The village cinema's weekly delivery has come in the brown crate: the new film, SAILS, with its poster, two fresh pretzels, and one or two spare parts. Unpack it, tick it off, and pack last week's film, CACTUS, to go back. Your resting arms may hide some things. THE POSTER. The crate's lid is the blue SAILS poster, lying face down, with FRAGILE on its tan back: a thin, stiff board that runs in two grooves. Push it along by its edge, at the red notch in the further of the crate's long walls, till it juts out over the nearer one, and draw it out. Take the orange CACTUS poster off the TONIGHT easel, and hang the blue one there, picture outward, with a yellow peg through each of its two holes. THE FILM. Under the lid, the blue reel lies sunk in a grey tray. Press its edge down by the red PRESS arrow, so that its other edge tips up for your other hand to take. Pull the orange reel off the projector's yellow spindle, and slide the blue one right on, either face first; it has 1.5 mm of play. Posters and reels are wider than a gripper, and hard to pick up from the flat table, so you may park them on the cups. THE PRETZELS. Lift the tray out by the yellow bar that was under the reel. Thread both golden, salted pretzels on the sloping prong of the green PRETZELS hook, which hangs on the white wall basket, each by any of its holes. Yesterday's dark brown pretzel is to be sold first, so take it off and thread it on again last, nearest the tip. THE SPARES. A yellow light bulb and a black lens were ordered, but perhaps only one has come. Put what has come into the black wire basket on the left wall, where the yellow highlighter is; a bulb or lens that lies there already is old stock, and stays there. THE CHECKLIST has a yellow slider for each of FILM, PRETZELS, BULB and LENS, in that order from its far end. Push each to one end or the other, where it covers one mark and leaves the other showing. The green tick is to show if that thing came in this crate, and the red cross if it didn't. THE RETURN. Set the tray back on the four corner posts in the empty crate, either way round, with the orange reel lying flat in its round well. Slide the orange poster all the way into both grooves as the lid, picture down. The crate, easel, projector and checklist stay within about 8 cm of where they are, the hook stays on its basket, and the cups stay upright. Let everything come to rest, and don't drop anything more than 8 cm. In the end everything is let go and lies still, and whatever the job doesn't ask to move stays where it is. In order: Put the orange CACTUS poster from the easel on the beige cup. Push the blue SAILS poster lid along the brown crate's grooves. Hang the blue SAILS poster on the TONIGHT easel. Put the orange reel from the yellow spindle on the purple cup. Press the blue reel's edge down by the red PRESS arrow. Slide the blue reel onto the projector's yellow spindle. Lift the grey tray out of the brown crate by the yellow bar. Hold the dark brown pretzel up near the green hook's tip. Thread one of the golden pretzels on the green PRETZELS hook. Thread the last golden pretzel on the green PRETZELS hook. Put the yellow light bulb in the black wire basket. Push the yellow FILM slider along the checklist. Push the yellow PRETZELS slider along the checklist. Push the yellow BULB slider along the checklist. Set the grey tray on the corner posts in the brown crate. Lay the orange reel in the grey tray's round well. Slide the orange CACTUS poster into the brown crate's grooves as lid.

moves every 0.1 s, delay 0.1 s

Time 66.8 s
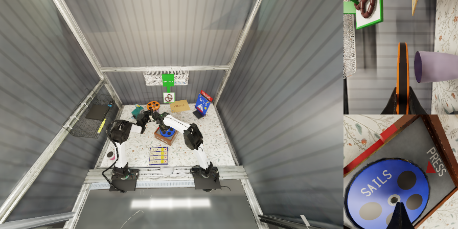C551 R486698371512595529589477539000 L447688423536501593499600499014

L506501515
L505501514
L505502513
L505502514
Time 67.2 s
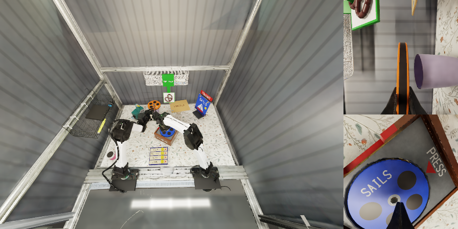C551 R486698371512595529589477539000 L448688426536501593499600499014

L505503514
L505502513
L504501510
L504500507
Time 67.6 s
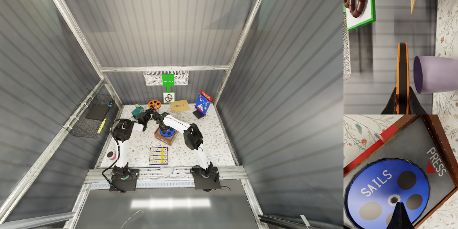C551 R486698371512595529589477539000 L448689428536502593499600499014

L503499506
L503499506
L503499506
L503499506
L502498505
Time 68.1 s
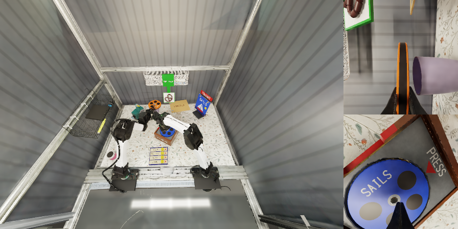C551 R486698371512595529589477539000 L449690429535502594499600498014

L501496503
L500493502503500499490
L500492501503500499490
L500493500
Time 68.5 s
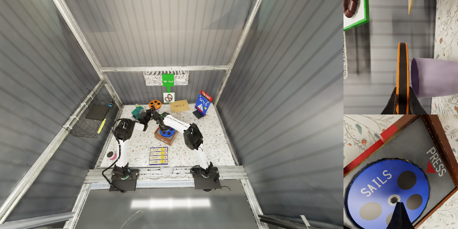C551 R486698371512595529589477539000 L449690430535501594499600499014

L500496500
hold
hold
hold
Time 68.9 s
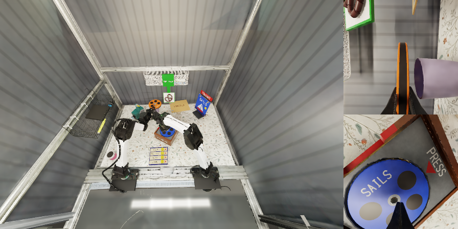C551 R486698371512595529589477539000 L449689430535499594500600501014

hold
L499505500
L500510500
L500511500
L499514500
L500512500
L500509500
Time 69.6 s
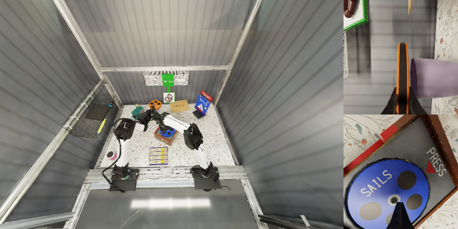C551 R486698371512595529589477539000 L449693430535500594500600500014

L500509500
L499509500
L499508500
L500506500
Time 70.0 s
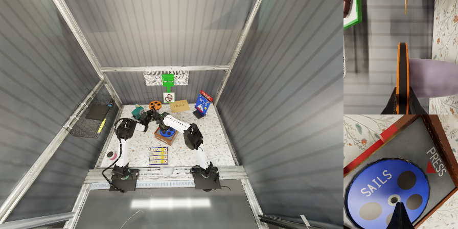C551 R486698371512595529589477539000 L449695430535500594500600501014

L499504500
L499502500
L500502500
L500503500
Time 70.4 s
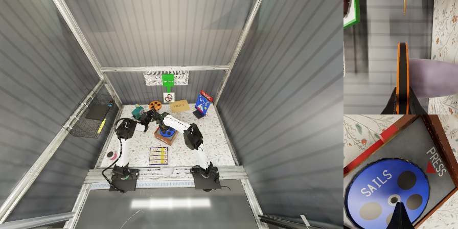C551 R486698371512595529589477539000 L449695430535499594500600501014

L499503500
L499503500
L499502500
L499502500
L499502500
L499502500
L500501500
L500501500499500500533
L500502500499500500533
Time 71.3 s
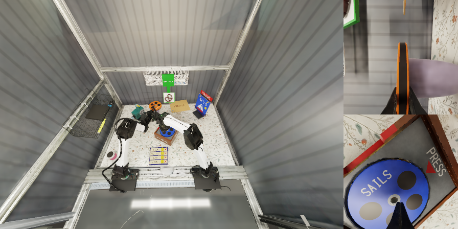C551 R486698371512595529589477539000 L449695430535499594500600501021

L500502500499500500525
L500506500
L500507500
L500507500
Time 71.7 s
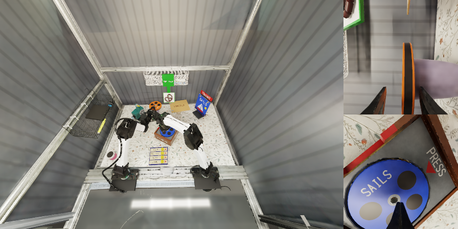C551 R486698371512595529589477539000 L449694430535497594501600503046

L500507500
R497503503501500501500 L500507499
R495505505502500503500 L500507500
R495508504 L500506500
R497511503 L500504499
R498510502 L500503499
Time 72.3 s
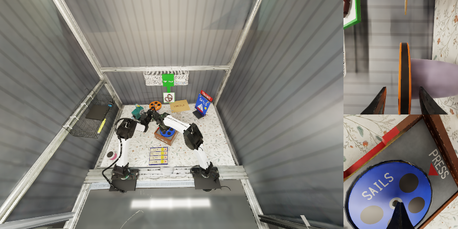C551 R485700371510595531590478538000 L449695430535499594500600501046

R499510502 L500502499
R500510500500501500500
R501509499
R500506496499502499500
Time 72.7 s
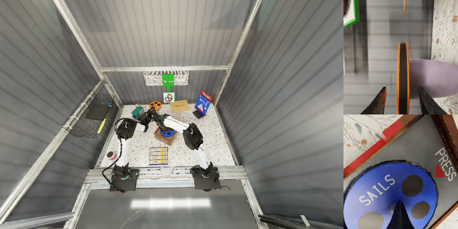C551 R485702371510595531590478538000 L449695430535499594500600501046

R500506492
R499506491
R499506489498502498500
R497505488498500498500
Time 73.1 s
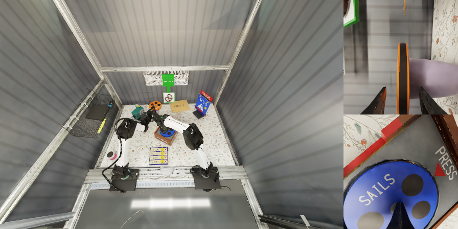C551 R485702370510595531590478537000 L449695430535499594500600501046

R497505487
R498506489
R499506490
R503504492497499497500
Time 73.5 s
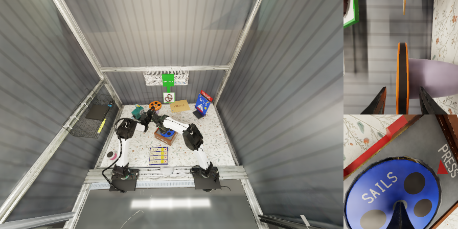C551 R484702369510594531590478537000 L449696430535499594500600501046

R508502494495498496500
R510498495495499495500
R511494496495499496500
R503489497495496498500
R495486501496492501500
